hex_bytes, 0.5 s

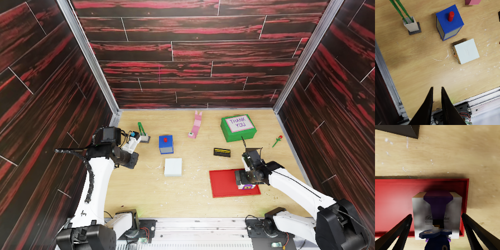R 286 837 334, -2 96 27, 100 0 5, 93. L -251 692 368, 15 91 38, 93 -1 -36, 17. Camera 883, -1 77 64, 100 1 0

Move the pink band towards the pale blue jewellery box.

A3C6EE5678C18816BB0F8800800800800800800CF2
